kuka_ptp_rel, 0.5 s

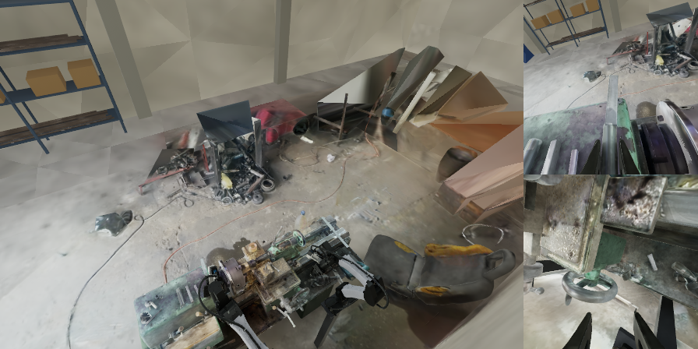R joints 3 57 46 -64 -31 -4, 183 -214 288, 21 53 -82, 26 -84 -48, 37. L joints 12 64 78 -34 10 19, 353 356 538, 95 2 -33, -6 -97 -25, 14. Camera -287 427 1765, 63 -38 -68, -51 -86 0

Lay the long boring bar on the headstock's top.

R: PTP_REL {A1 -4.45, A2 0.03, A3 -12.38, A4 9.75, A5 1.63, A6 -10.93}
R: GRIP(37.1)
L: PTP_REL {A1 16.92, A2 5.32, A3 2.70, A4 1.49, A5 14.32, A6 -0.33}
L: GRIP(0.0)
